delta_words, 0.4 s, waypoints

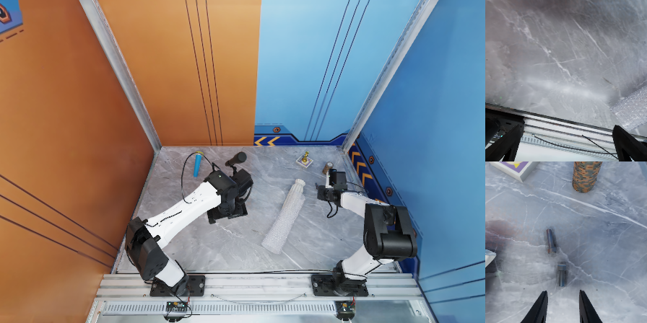R 401 851 519, 13 81 57, 98 -1 -21, 34. L -59 718 334, -2 100 8, 97 0 26, 92. Camera 909, 0 76 65, 100 0 0

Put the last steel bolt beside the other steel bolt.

R right 1 up 67 near 25 tipaway 3 open 1 L right 0 tipaway 0
